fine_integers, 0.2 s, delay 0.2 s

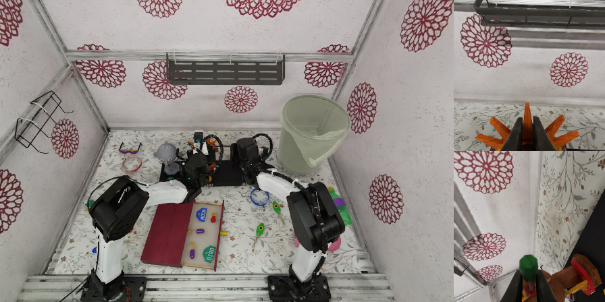R 476 -97 178, 86 29 -42, -44 0 -90, 15. L 475 29 222, 100 4 2, 4 -100 1, 10. Camera -134 -58 887, 64 -1 -77, -1 -100 1
47552,-9733,17776,-16006,13306,-6958,1494,47534,2858,22196,-21917,-529,-22258,1029

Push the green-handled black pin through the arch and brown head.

47310,-9149,17642,-16058,13202,-6787,0,46978,1801,21597,-22204,104,-22093,0
